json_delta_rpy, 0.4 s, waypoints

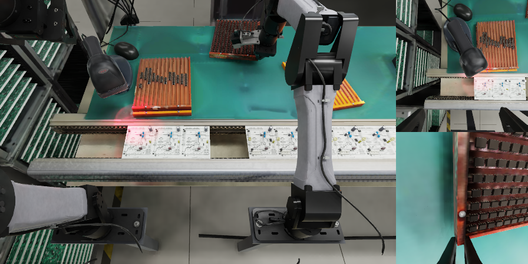R 565 -222 36, 28 1 -96, 95 -13 28, 11. L 269 276 320, 49 1 -87, 1 -100 0, 92. Camera -81 1 569, 52 0 -85, 0 -100 0

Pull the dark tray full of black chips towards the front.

{"right": {"position": {"x": 11.9, "y": 4.3, "z": 10.9}, "rotation": {"roll": 1.6, "pitch": -3.4, "yaw": -0.6}, "grip": 0.00}, "left": {"position": {"x": 0.0, "y": -0.1, "z": 0.1}}}
